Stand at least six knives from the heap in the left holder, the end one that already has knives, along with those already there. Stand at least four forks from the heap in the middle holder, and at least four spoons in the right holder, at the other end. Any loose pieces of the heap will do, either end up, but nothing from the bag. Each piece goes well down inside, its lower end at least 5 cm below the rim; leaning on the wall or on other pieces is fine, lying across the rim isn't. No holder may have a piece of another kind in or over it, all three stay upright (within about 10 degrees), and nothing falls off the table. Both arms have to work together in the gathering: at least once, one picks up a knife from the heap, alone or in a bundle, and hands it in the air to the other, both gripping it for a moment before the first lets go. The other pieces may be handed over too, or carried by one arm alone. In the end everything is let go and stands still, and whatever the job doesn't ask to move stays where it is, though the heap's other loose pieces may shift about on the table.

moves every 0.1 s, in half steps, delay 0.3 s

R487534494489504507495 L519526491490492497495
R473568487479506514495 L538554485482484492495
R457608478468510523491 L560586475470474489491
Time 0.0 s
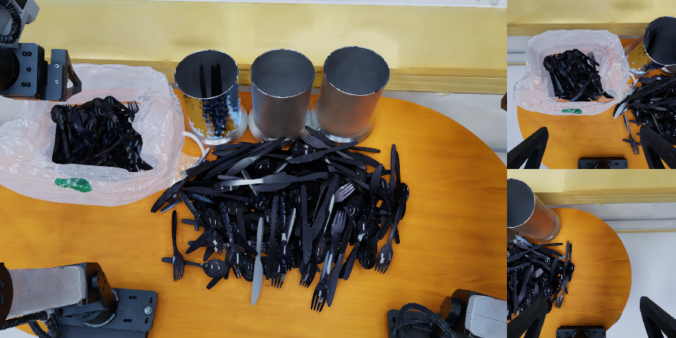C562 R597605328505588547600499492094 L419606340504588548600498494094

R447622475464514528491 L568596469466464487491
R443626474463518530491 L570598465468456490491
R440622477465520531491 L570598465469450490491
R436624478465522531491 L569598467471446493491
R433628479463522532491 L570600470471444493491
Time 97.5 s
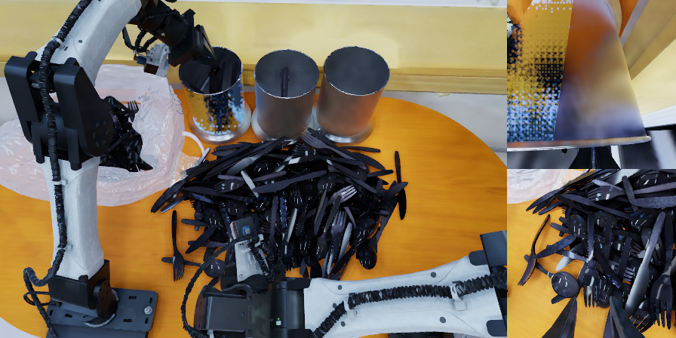C562 R490665289472574561595512529034 L475642387556582509487498599003

R494540494 L501500498499500502512
R489554494 L500500500500500500507
R486566498
R485566500 L496480505514506502500
R485558502 L496458507526514504500
R485542502 L496440499540524506500
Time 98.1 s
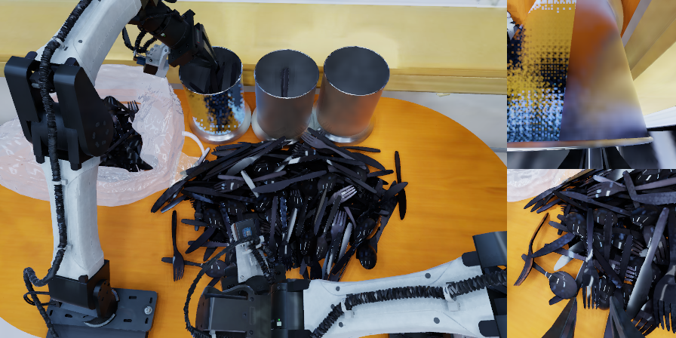C562 R490668289472574561595512529034 L475643387556582509487498599015

R487534502 L495422490550534509500
R494528500 L492412472559542512510
R498526499 L491406462566550517510
R501526498 L494422452569556520505
R501524498 L498438453573562523500
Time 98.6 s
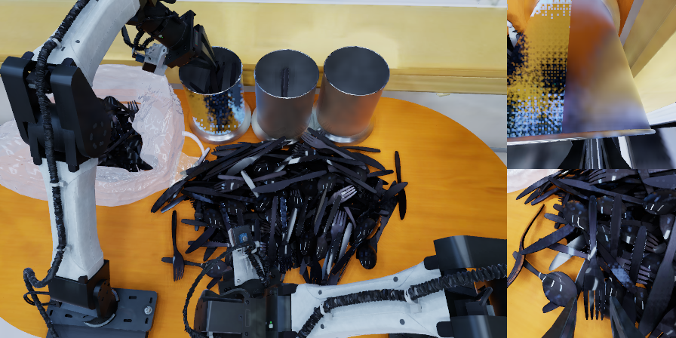C562 R488674289471574561595514529034 L474641385556582509497491600017

R501524498499500496495 L496454453572564525500
R501522498499500496495 L495460456571564527500
R501512498501500498491 L492460464570560524500
R500504500500500500491 L495458469569554522500
R500502500500500500491 L495460490556538515500
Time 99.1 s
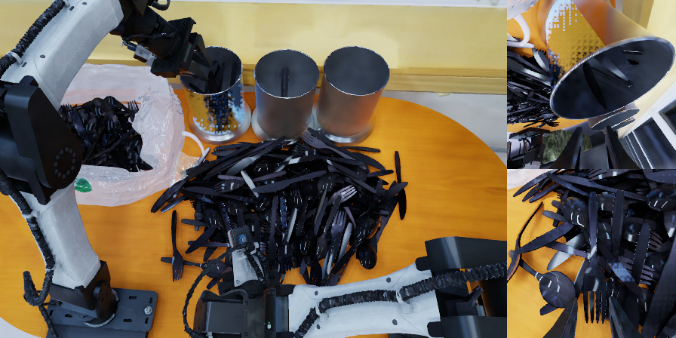C562 R488676289472574561595513529031 L473634371552584512531468589024

R500500500500500500491 L498462508545524510500
R501500498500500500495 L497464522536514505500
R500500500500500500495 L498470520530508505500
R502490501500500500495 L497470516526504504500
R502482501500500500506 L497470516526504504500
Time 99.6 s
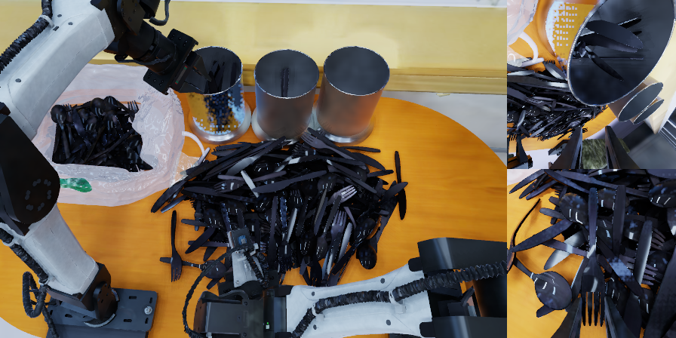C562 R488677289472574561595513529024 L473633363550585516555455570024

R500452500 L498470514523502501500
R500422500 L501474511517502499500
R498390499 L501486509511500499500
R494366498 L503498505
R500394500 L502504501
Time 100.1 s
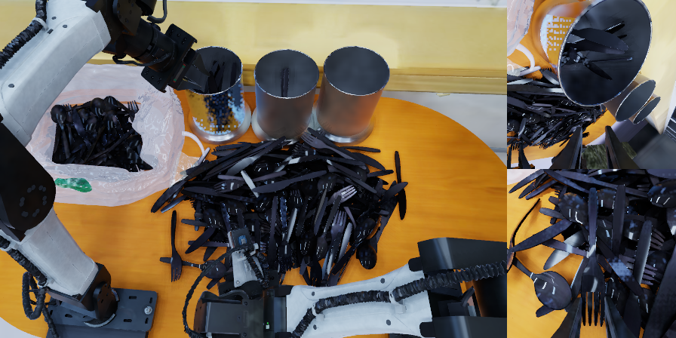C562 R488677289472574561595512529024 L472630365549584523557449564024

R511436499
R517472499500500494500
R513478498
R508476500
R506474500
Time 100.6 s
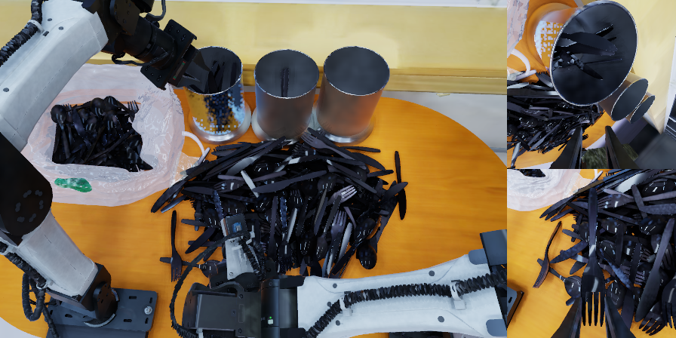C562 R486662289470573561595515529024 L473629366549583526558447562024

R502474501
R496474499
R496482501
R498492499
hold
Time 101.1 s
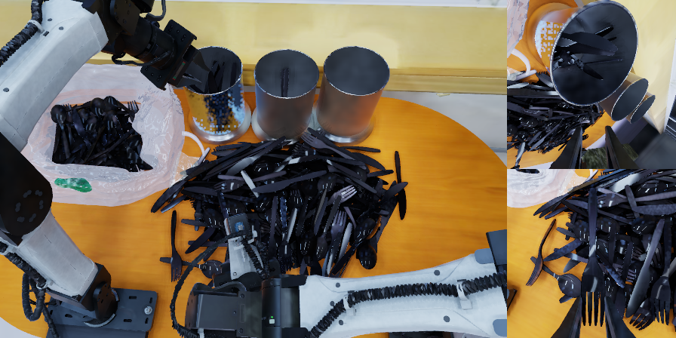C562 R488661289472574561595512529024 L473629366549583526558447562024

hold
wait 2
R511480524503492484500
R524456551505486470500
R540428580509474452500 L489506488501500504515
R554412596512468443500 L477510478504500508515
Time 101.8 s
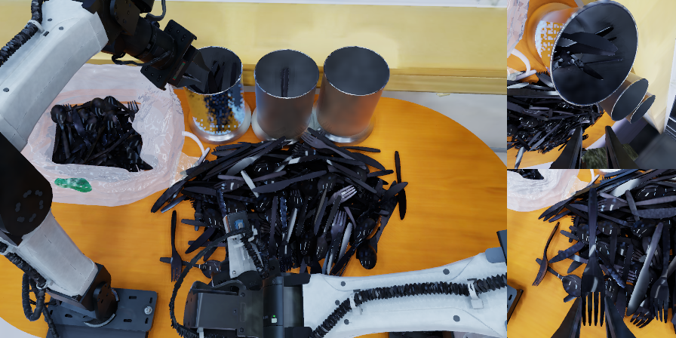C562 R488659289472574561595512529024 L473629366549583526558447562024

R564412596511458432500 L461512463511500512508
R570420591509454425500 L452506460519500514500
R571426587506452422500 L448504459526502517500
R572426585504450421500 L449506461530502518500
R570424585501450423500 L451516462531502520500
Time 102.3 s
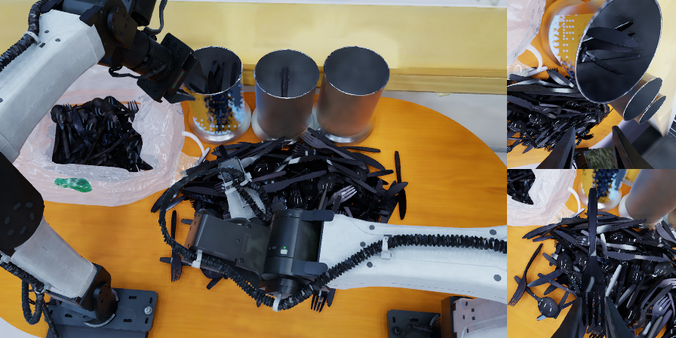C562 R494642307483575564591487539024 L470632359546585525559450564038

R567426586499450422500 L456520461531502522500
R564434583499452424500 L461524463533502523500
R560450584495454421500 L470526461535504523500
R555466580494454420500 L485532460532506525500
R550472581493456422500 L494534460531508527500
